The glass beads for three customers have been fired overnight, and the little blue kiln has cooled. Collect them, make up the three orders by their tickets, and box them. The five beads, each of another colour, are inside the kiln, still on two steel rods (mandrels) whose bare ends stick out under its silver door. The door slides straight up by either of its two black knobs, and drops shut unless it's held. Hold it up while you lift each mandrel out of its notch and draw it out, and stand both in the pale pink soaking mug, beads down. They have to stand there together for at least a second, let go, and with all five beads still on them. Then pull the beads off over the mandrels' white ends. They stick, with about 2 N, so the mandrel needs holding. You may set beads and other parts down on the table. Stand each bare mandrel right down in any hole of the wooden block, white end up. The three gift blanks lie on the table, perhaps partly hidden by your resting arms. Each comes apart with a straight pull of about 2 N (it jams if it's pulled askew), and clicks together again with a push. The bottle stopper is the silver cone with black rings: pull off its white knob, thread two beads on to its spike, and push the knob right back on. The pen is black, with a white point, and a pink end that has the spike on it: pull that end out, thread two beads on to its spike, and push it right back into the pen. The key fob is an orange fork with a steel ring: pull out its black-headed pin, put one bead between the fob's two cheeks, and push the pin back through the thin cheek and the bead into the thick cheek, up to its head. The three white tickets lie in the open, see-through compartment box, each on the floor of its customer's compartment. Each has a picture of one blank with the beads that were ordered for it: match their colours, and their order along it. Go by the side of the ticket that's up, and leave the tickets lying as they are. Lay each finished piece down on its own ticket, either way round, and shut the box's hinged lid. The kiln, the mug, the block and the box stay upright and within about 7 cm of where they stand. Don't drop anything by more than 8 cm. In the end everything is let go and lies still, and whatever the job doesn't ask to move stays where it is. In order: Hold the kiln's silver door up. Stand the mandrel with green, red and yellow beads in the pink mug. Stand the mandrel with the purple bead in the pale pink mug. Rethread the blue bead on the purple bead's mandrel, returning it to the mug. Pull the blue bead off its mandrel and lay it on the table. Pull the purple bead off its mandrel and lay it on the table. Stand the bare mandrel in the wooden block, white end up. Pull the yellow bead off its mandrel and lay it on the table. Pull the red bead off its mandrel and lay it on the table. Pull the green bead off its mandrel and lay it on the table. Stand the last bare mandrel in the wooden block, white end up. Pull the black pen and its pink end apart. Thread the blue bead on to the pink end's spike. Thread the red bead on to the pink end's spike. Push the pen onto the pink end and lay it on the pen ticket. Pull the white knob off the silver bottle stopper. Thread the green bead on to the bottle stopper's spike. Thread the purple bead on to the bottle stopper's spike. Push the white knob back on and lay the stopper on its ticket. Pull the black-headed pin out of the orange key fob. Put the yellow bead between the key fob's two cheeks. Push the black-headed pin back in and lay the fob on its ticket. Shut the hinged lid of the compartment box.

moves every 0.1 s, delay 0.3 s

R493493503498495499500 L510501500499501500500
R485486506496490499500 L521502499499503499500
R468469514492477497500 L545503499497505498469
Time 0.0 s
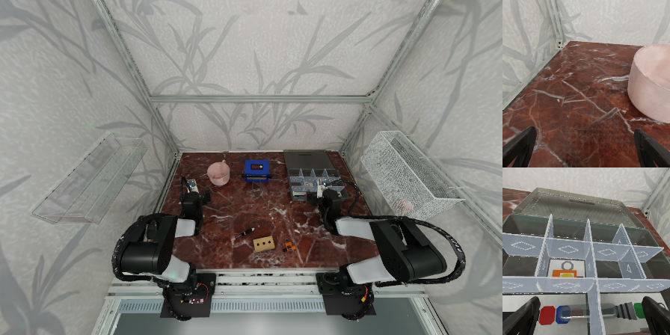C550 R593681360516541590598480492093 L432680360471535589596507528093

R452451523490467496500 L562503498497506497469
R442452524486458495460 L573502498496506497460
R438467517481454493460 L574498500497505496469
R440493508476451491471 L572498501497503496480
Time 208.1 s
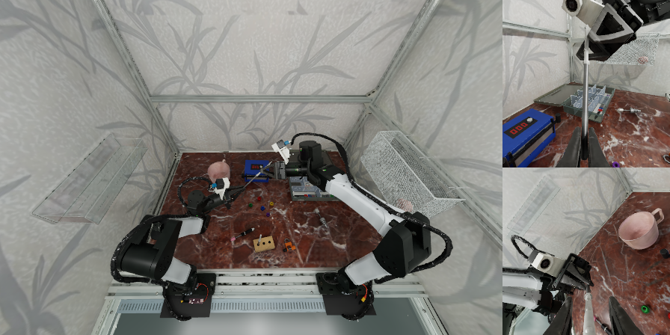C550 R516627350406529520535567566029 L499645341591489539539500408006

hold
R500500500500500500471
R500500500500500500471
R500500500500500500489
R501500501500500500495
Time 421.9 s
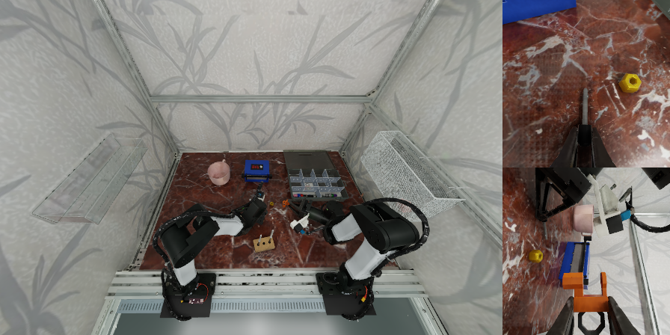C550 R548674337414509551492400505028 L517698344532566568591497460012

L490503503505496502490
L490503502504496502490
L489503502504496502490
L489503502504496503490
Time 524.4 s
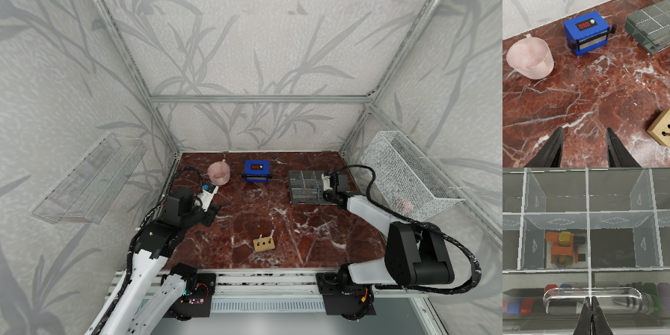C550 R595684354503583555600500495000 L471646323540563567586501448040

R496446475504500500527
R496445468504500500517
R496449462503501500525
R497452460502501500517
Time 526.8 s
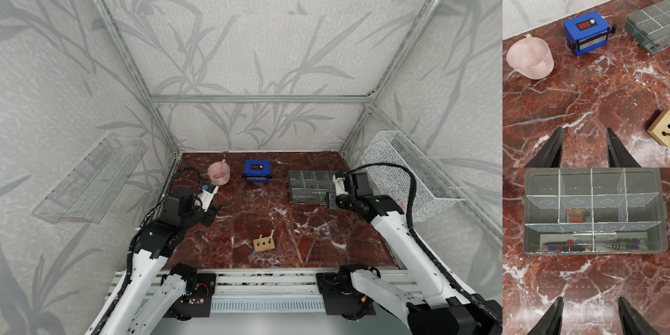C550 R592658333502584554600500495049 L471646323540563567586501448040

hold
hold
hold
hold
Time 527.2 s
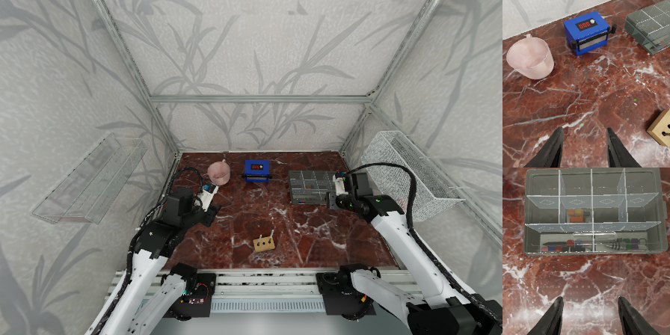C550 R592658333502584554600500495049 L471646323540563567586501448040

hold
hold
hold
hold
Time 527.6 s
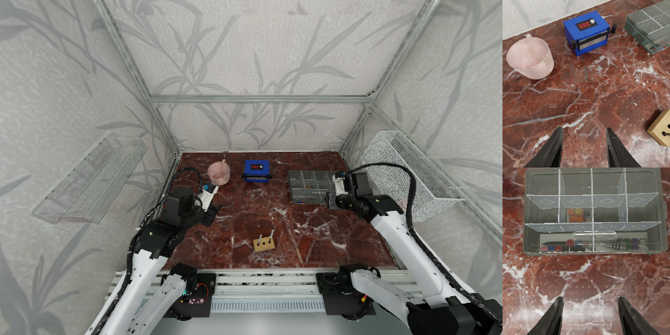C550 R592658333502584554600500496049 L471646323540563567586501448040

done
